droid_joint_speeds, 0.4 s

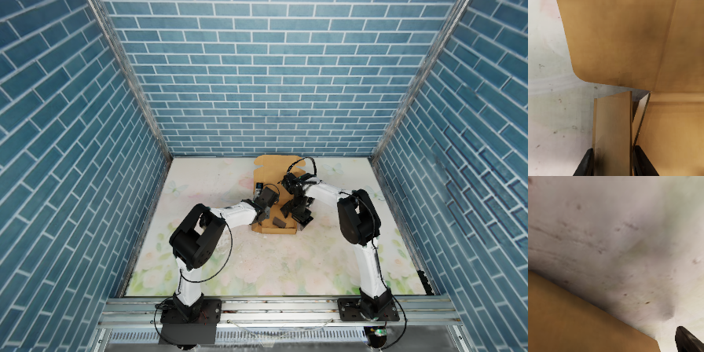R joints 31 128 98 -65 -7 75, 335 -82 20, -15 6 -99, -70 -71 6, 85. L joints -39 111 68 -18 -26 -29, 391 84 47, 61 6 -79, 2 -100 -7, 30. Camera -121 66 888, 64 -1 -77, -1 -100 1

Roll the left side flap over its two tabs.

[0.00, 0.01, 0.01, -0.01, 0.01, 0.00, 0.07, 0.00, 0.00, -0.01, 0.01, 0.01, 0.01, 0.91]
